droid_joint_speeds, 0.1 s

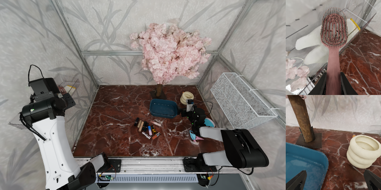R joints 2 85 21 47 -5 -4, 390 -271 125, 95 13 -29, 15 -99 4, 95. L joints 28 71 99 -71 -15 -6, 240 476 380, 51 55 -66, 67 -73 -9, 26. Camera -54 58 797, 64 0 -77, 0 -100 0

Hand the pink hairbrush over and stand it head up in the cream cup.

[-0.03, -0.10, 0.12, -0.34, -0.15, 0.20, 0.01, -0.08, -0.17, -0.07, 0.39, 0.09, 0.30, 1.00]
